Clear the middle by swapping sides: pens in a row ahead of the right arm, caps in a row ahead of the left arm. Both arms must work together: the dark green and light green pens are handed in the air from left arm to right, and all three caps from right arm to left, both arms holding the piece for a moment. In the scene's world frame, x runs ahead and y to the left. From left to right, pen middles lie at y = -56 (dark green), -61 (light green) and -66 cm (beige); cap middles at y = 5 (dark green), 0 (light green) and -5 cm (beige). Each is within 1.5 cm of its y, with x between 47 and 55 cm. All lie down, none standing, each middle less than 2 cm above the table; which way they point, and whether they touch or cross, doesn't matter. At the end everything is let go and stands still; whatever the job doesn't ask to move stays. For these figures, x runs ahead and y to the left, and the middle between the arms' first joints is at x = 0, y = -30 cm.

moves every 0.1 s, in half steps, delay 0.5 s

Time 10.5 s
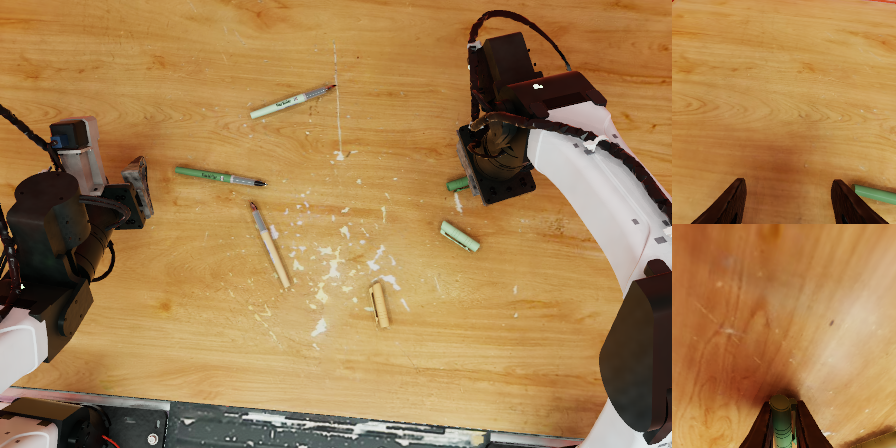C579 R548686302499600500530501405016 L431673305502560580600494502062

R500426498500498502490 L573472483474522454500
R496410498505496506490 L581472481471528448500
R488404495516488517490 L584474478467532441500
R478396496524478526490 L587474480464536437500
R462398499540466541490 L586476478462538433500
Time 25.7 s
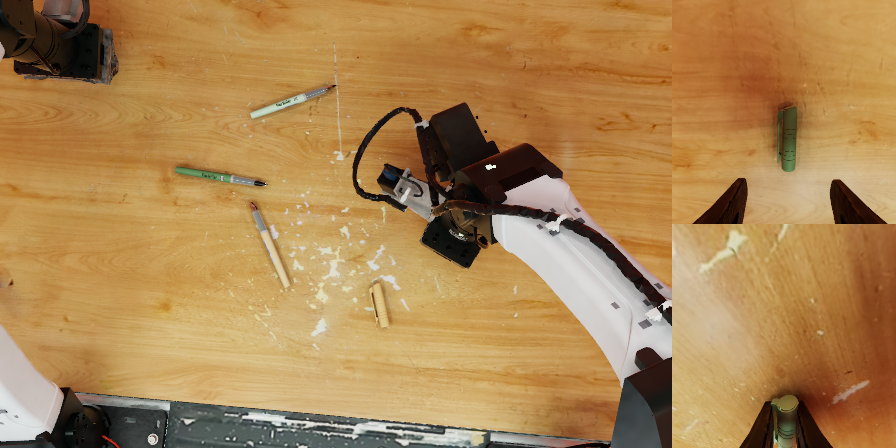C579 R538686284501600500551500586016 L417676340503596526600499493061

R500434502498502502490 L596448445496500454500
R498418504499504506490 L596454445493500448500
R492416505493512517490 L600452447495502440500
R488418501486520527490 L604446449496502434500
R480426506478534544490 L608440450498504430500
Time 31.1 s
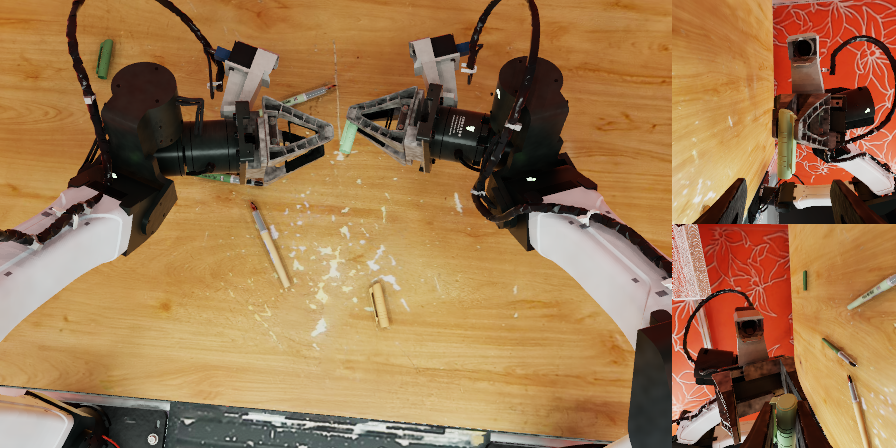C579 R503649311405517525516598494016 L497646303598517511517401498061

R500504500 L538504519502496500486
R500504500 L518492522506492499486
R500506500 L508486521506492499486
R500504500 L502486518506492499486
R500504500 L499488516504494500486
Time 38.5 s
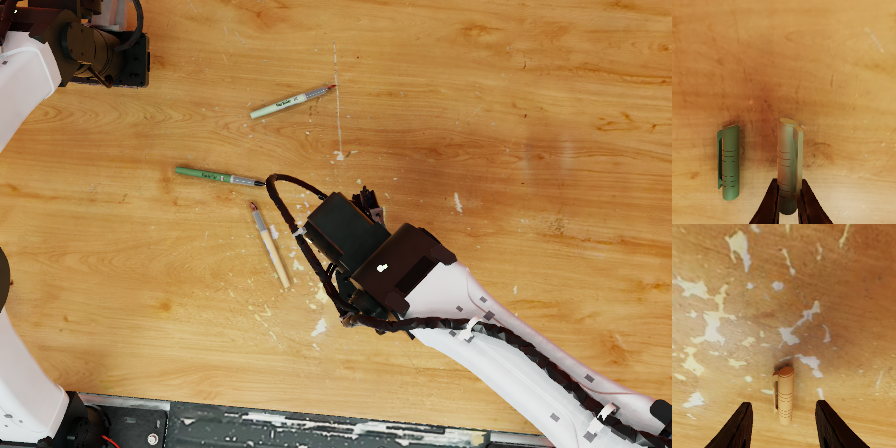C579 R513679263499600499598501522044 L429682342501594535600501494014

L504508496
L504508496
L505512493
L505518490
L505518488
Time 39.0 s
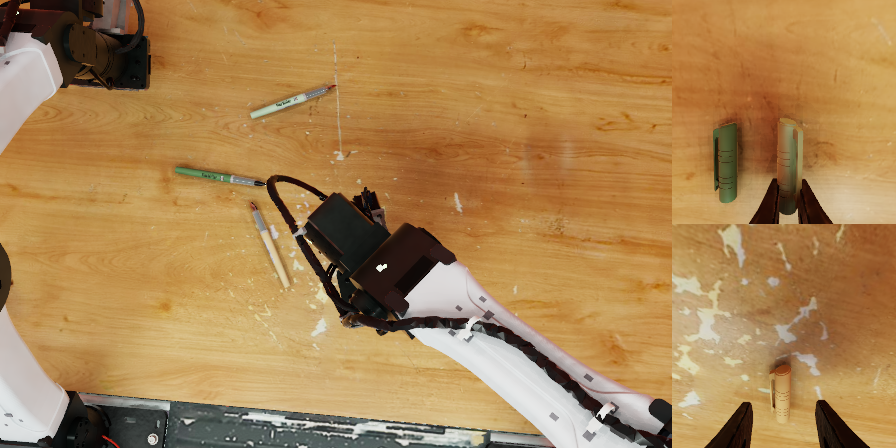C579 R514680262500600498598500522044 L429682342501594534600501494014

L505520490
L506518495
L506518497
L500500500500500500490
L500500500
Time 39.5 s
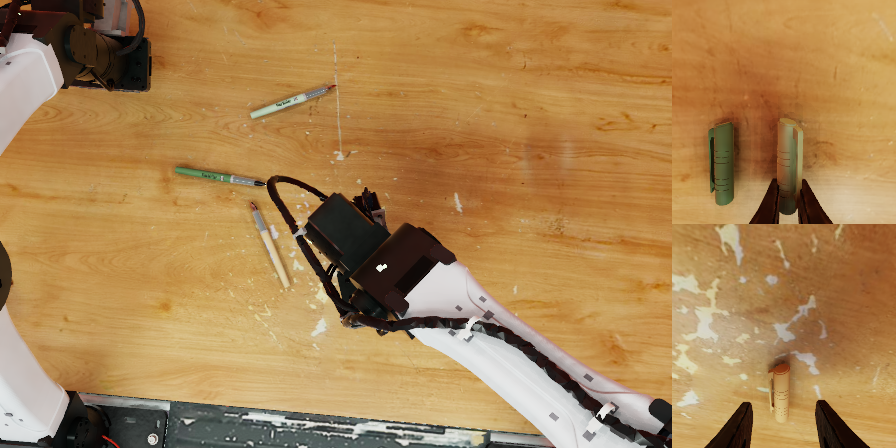C579 R514680262501600498598500522044 L429684341502594533600500494014

hold
hold
R498502504 L500494498500500500514
R496504504 L500488498500500500510
R497506506 L502482498500500500508
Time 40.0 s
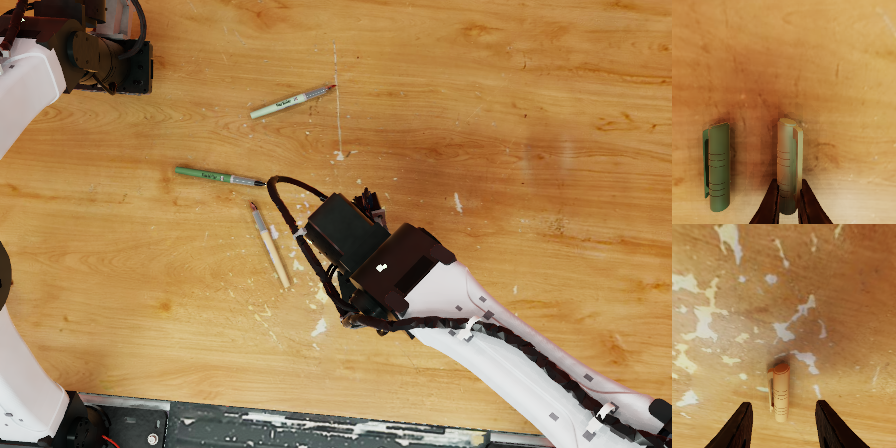C579 R514680262501600498598500522044 L429685341502594534600500493014

R495506508 L502478498
R493504513 L502472500
R491502513 L502470502
R489500515 L502464504
R487500515 L502462504
R485500517504500504500 L502458502
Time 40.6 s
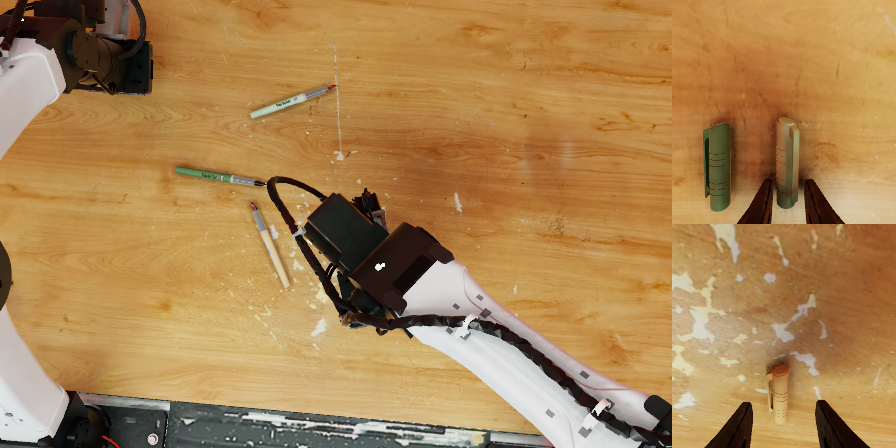C579 R514680262502600497598499521044 L429685341502594534600500494024

R484502520505500506500 L502456504
R484500522507500505500 L502452504
R484498522507500505500 L502454504
R484502520507500505500 L502452504
R483506518507502505500 L502448504
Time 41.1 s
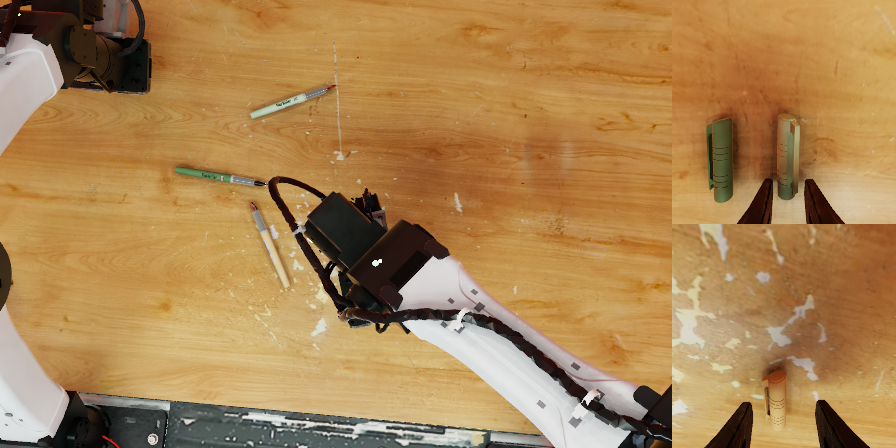C579 R515682262503600495598498521044 L429683341502595532600500494024

R483508518507502505500 L502446504506500499500
R485510515505502506500 L503442506508500499500
R489516513 L502442504508500499500
R491516511 L502442504508500499500
R493518509 L502438504508500499500
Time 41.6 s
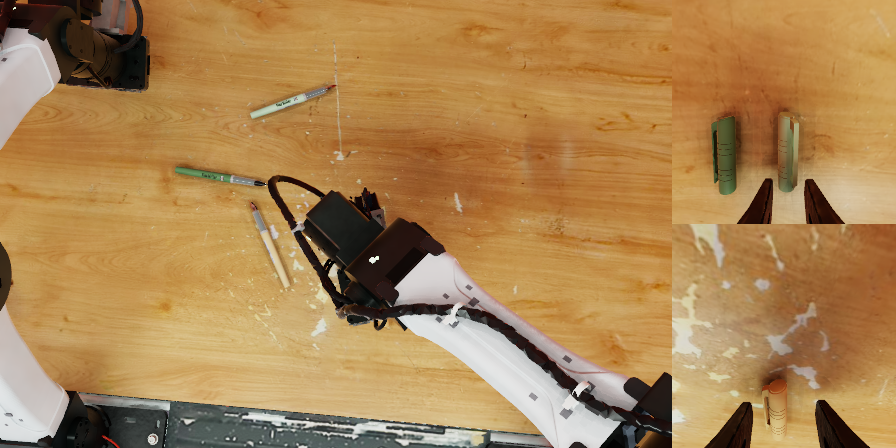C579 R515683262503600496598498521044 L429682341502595531600500493024

R495520507 L503434506510500499500
R500500500500500500500 L500500500500500500500
L500500500
R500498500
R500496500
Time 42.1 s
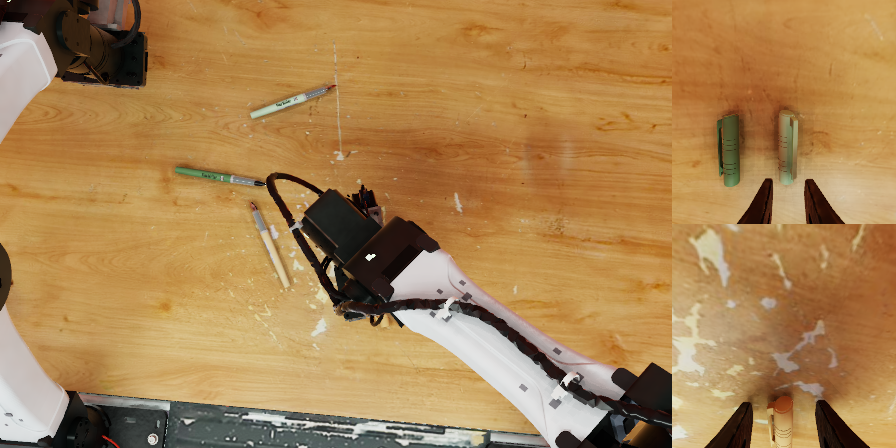C579 R514685264502600497598499520044 L429679341502595530600500493024

R500494500
R500494500
R500494500500500500460 L500482500500500500538
R500494500500500500460 L502464500500500500538
R500494500500500500476 L513438491500500496520
R498496502502500502484 L525416484499500492500
R496492502502500502484 L547414464498502482500
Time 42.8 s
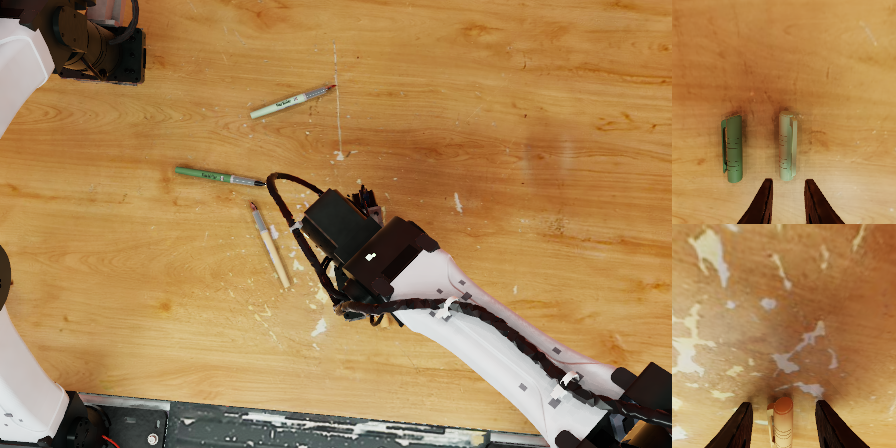C579 R514685264502600497598499520044 L429678341502595530600500493024

R496490504502500502484 L564410450498502474500
R496468504 L585414440499502462500
R496444504 L598426433498504452500
R495414512503502508490 L602444427493504440500
R492392519505504516490 L602454427488504431500
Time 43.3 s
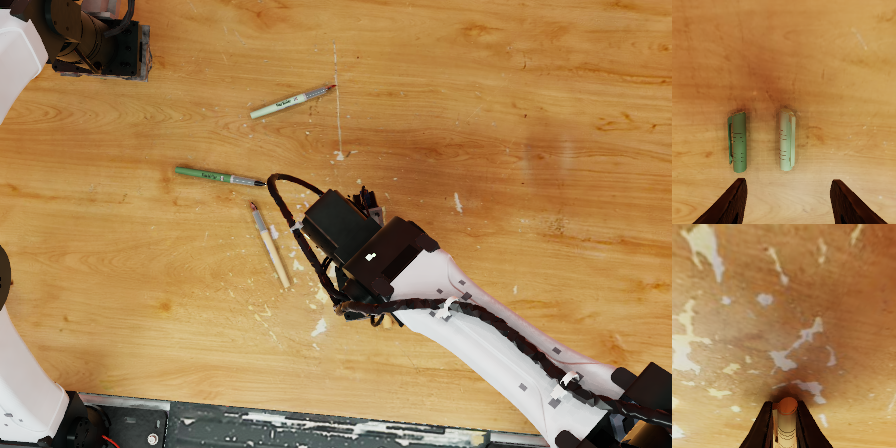C579 R514685263503600496598498520016 L429674340502596529600499493061

R493386535505508536490 L604452432489506423500
R492390543505512554490 L607444436491506417500
R489408559505514574490 L609434440494506414500
R478420572506514588490 L609426442496506412500
R465432581511512599490 L609424444496506410500
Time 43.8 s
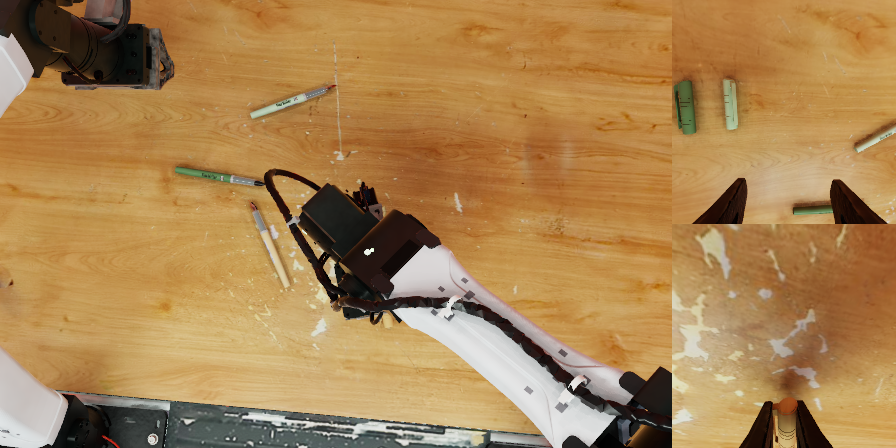C579 R514680264504600495598497519016 L442664331525593526597476492061

R458436588513510603490 L608422446498508408500
R450432593520510609490 L606420446498508412500
R447420601524510610490 L608414446501510416500
R447412603526512612490 L610408448503510423500
R449406607528514612490 L606406450506510429500
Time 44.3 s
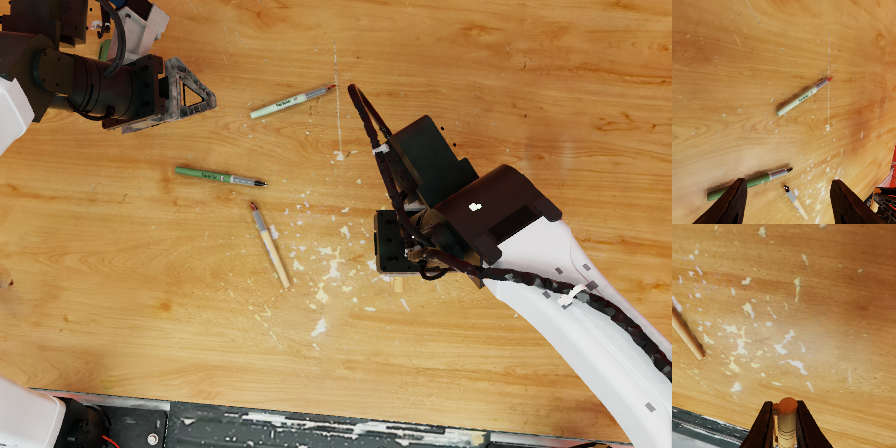C579 R518666277467594499594533499016 L460660317567572516573432497061

R447408605525512604490 L605410459509510441500
R445406603527508596490 L603414467510508451500
R437400584529502576490 L593420482513506463500
R433398562529498558490 L582432491514504473500
R439406536530494540490 L560452501510502481500
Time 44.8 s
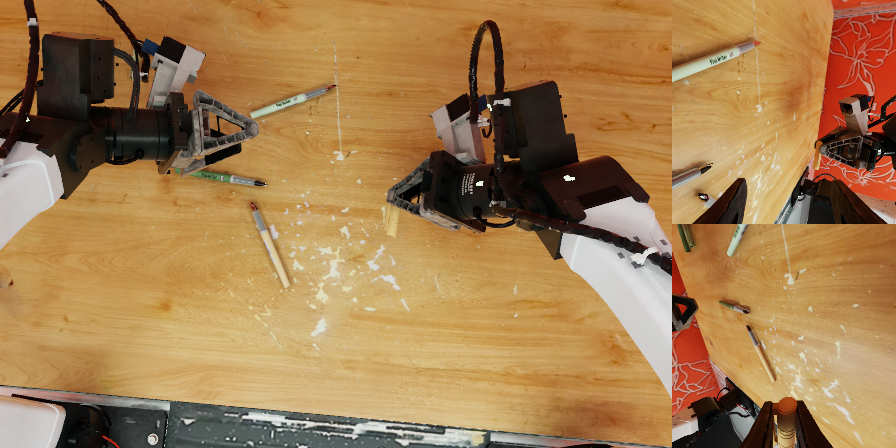C579 R517662292426566512565575486016 L475657307590542512542409503061

R443420513526492526490 L545474504507500489500
R462434505524492518490 L527482506505498493500
R476446506523494514490 L516478505507498493500
R487454507521494510490 L512474503507500493500
R488460505521494508490 L510476501508500495500
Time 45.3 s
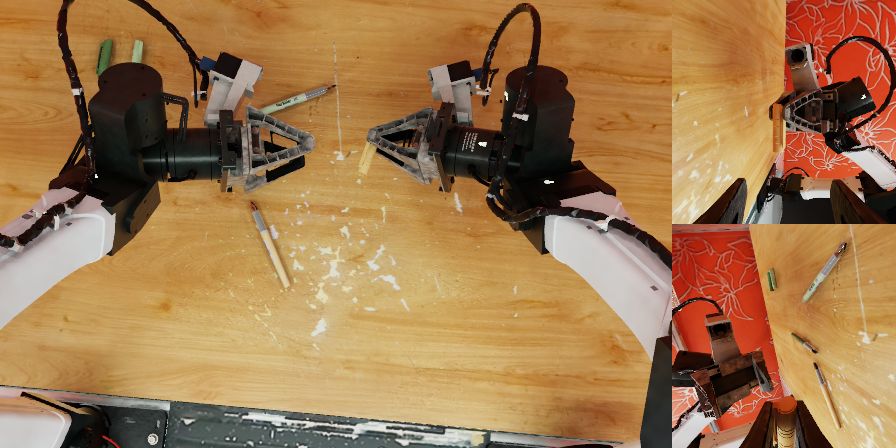C579 R508657308407528525524595482016 L494649301598520509520402500061

R488464503521494506490 L510480499508502495500
R488464503521494506490 L510480499508502495500
R488464503521494506490 L512480497508502495500
R488464503521494506490 L512480497508502495500
R488464503521494506490 L512480497508502495500
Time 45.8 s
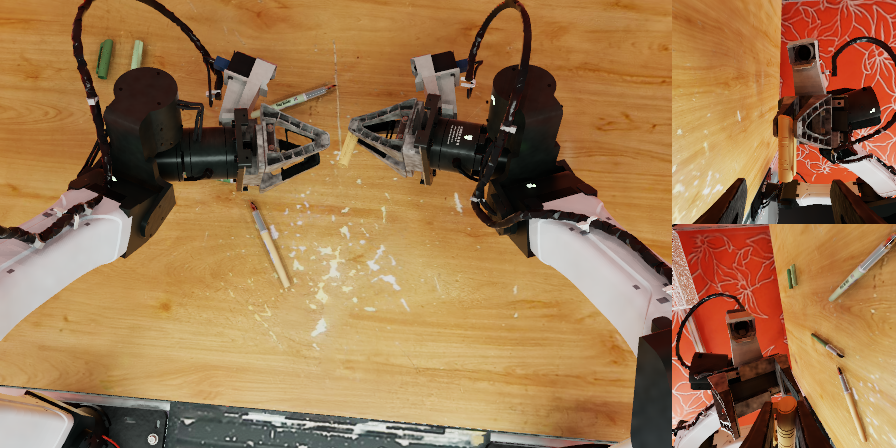C579 R504653308406523525520597484016 L496649301598519510519402502061

R488464503521494506490 L510480497508502495500
R488466503519494506490 L510480497508504495500
R492470503517494507490 L508482497508502495500
R494474503512496505490 L506484499506502497500
R496480504510496503490 L506484497506502497500
R496484504508498503490 L506486497506502497500
R498484504508498501490 L506486497506502497500
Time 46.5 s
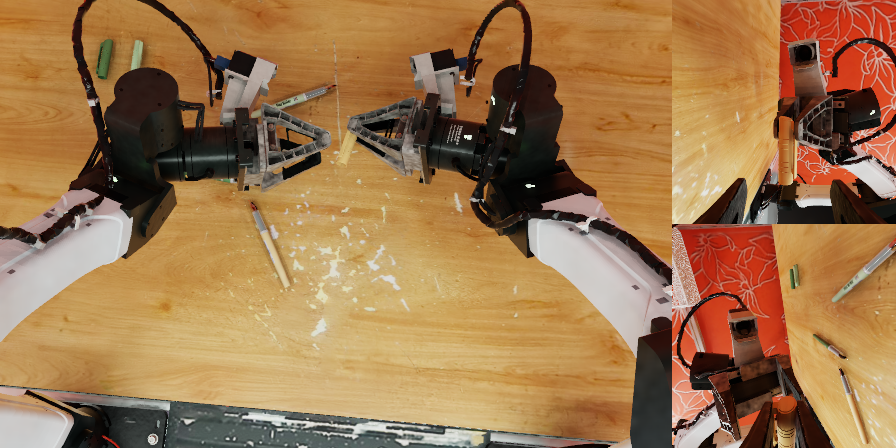C579 R504652309406522525519597486016 L497649301598519511519402501061

R498486502506498501490 L506486497506502497500
R498486502506498501490 L506486497506502497500
R498486502506498501490 L506486497506502497500
R498486502506498501490 L506486499506502497500
R498486502506498501490 L504486500
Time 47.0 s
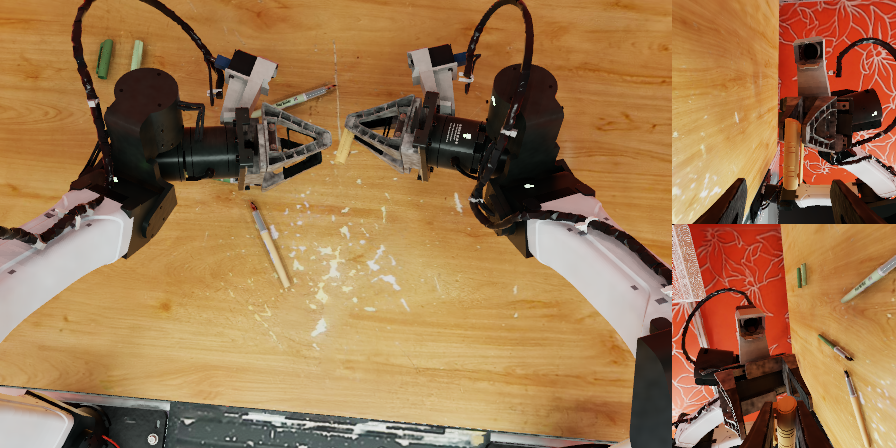C579 R503650309405520525518598490016 L497649302598518511518402501061

R498486502506498501490 L502488502
R498488502506498501490 L502488502
R498488502 L502488502
R498492502 L502488502
R500494502 L502488502
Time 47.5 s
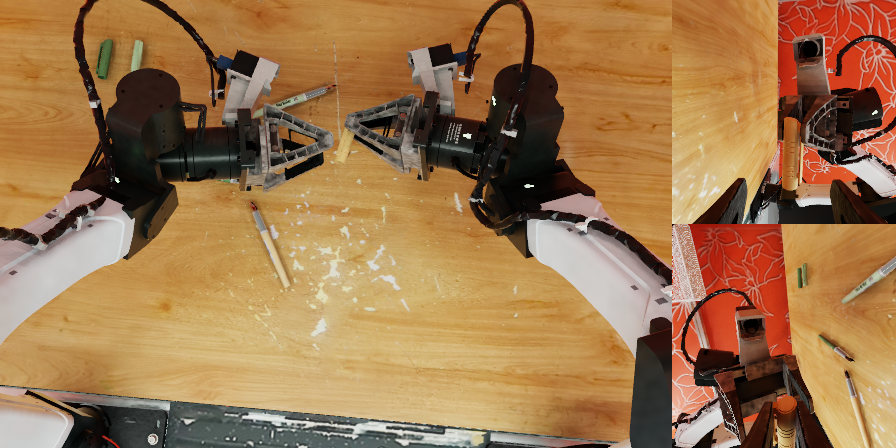C579 R503650309405520525518598490016 L497648301598518510518402500061

R500496500 L502490502
R500496500 L500492500
L500494498
L500496498
L500496498
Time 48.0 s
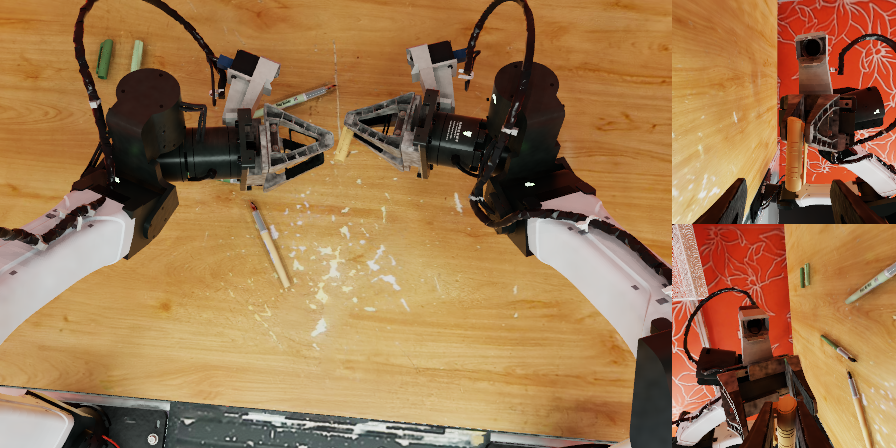C579 R503649309405519524517598491016 L497648301598518510518402500061

L514498499500500500493
L528500500500500500493
L534500501500500500486
L530506503500498500486
L515512507496496500486
L505514508496496500486
L499512508496496500486
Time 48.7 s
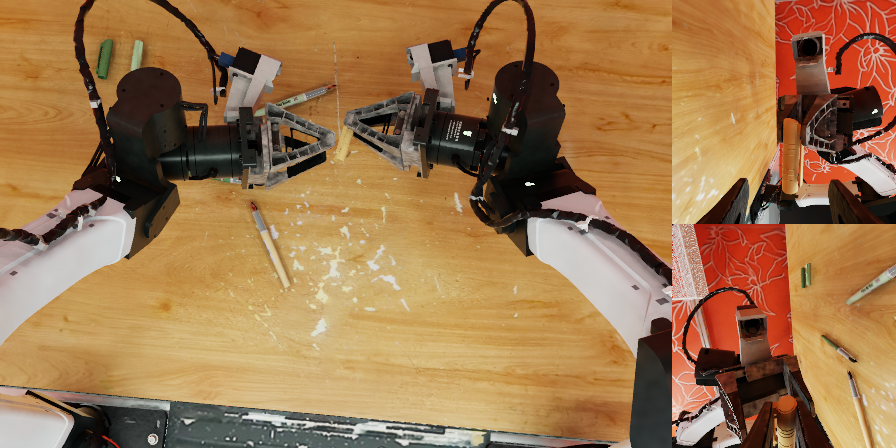C579 R503649309405519524517598492016 L499647301598517510517402498055

L499510506496498500486
L499512506496498502486
L498510504496498500486
L498506504498498500489
L498504504498500500490
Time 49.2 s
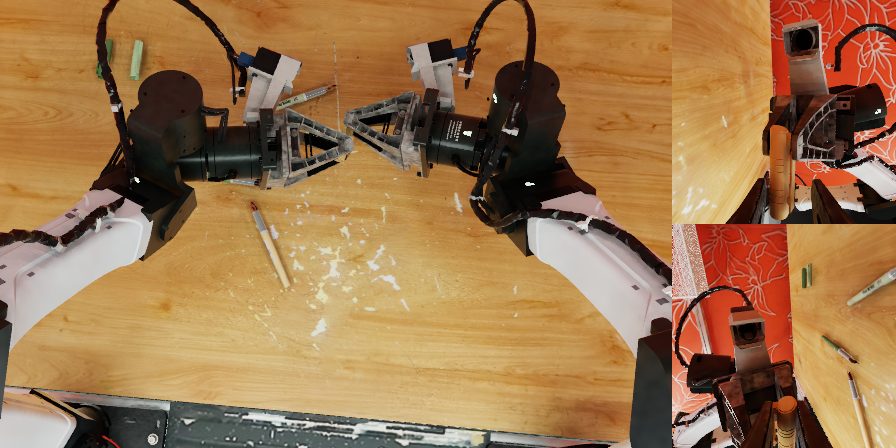C579 R503649309405518524517598493016 L503646301598516509517401497031

L498504504498500500494
L498504504498500500494
L498504504498498500494
L498504504
L498504504
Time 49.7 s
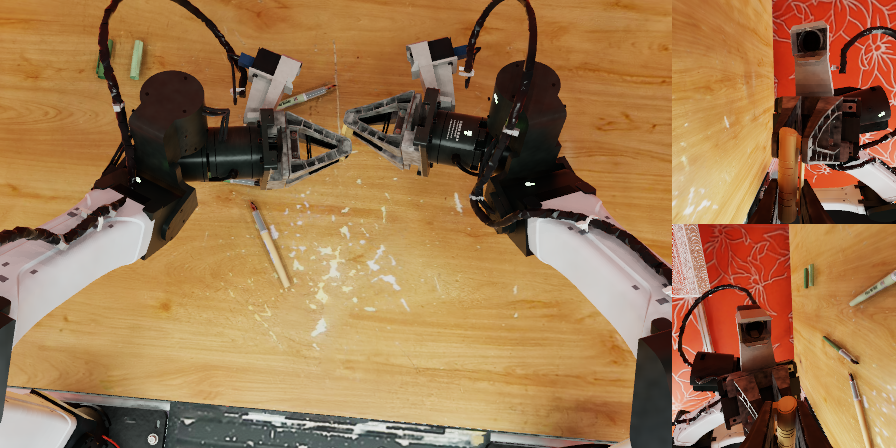C579 R503648309405518524517598494016 L503647301598517510517402498016

L498504504
L498504504
L498504504
L498502504
L498502504
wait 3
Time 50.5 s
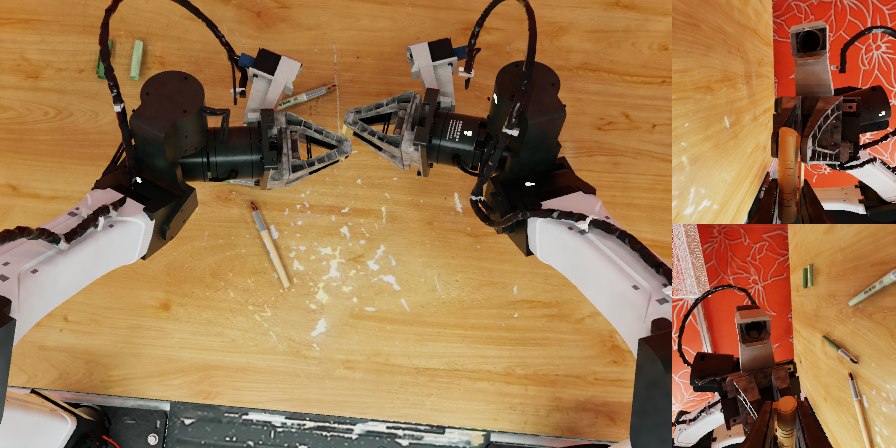C579 R503649309405518524517598493016 L503647301598517509517402498016

hold
R502498500500500500530 L496500502500500500485
R504498500500500500530 L494500503
R525494492502500500523 L473502508
R547488484 L451504514
R538496458505496492500 L418512527503500512490
R525506440507494483500 L399520533504502524490
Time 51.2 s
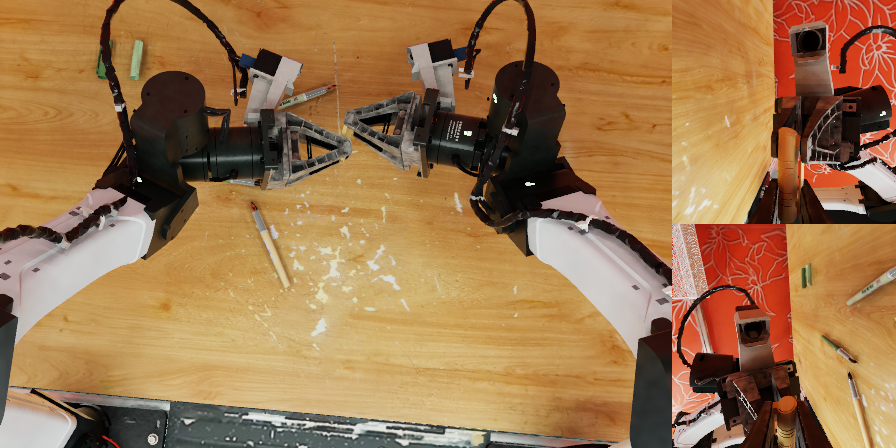C579 R503649309405519524517598493018 L503648301598517509517402498015

R486522429511486463500 L393528538506504548490
R455540428513480445500 L393532536508506566490
R442552435515478424500 L392544530507508582490
R445556443518480414500 L386570524503504596490
R457558446522482406500 L374594525495500605490
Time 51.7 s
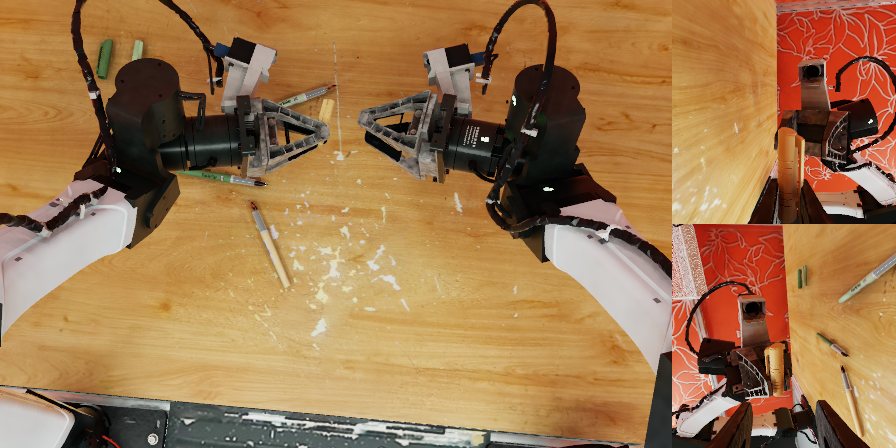C579 R508648305406522525521598494044 L493649309597521515521402499015

R467564445521482402500 L367608520492498609490
R473568448521484400500 L367606518490496609490
R476574454521484398500 L365592522492496609490
R482592457517486394500 L366586528495496605490
R488598459517488394500 L366584530497494603490
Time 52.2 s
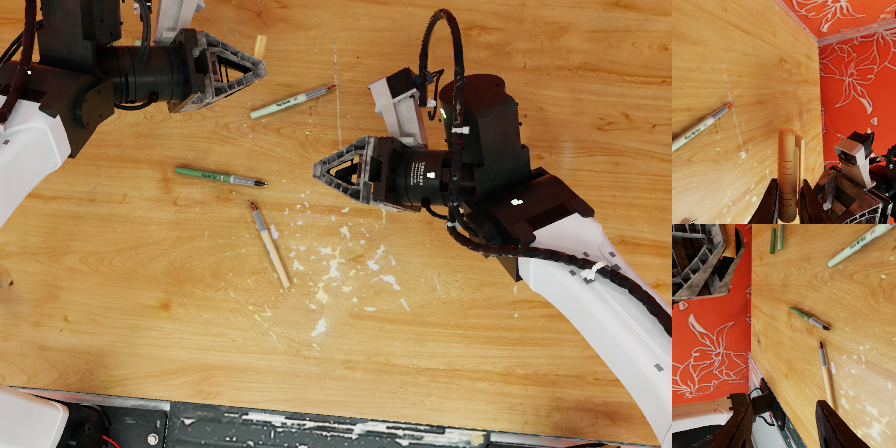C579 R494652292417554515556582512044 L474648327579555527559421488015

R499602468516492404500 L387602518493496585490
R508602473517494416500 L406616508492498569490
R523598490513500439500 L437608496492500545490
R528590502508504457500 L461596489493504529490
R529570511506508473500 L476572484493504517490
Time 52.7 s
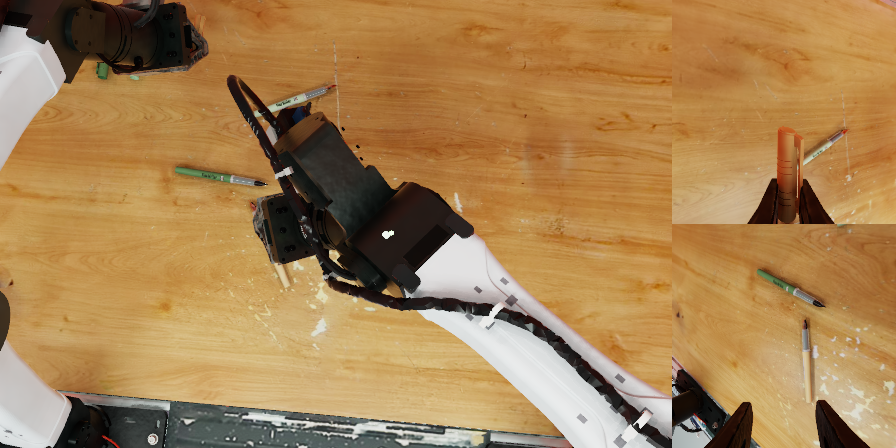C579 R481657281451586515584542534044 L456661338536587535593464492015

R523560512505508484500 L487556485495506510490
R521550510501508488500 L490538483493504507490
R515544509501506490500 L492530479491504507490
R511536509501506492500 L494526476488504505490
R511534509499506492500 L492524473488504505490
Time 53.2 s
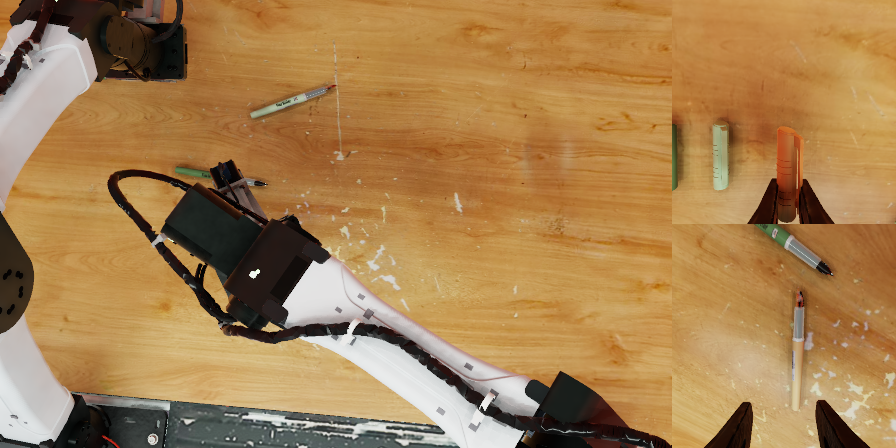C579 R477672275484597520590506544044 L443678343506594535600495496015

R513534507499506492500 L494524472488506505490
R512534505499506492500 L494524472488506505490
R512534505499506492500 L493526470486506505490
R512534505499506492500 L493526468486504505490
R512534505499506492500 L493526468486504505490
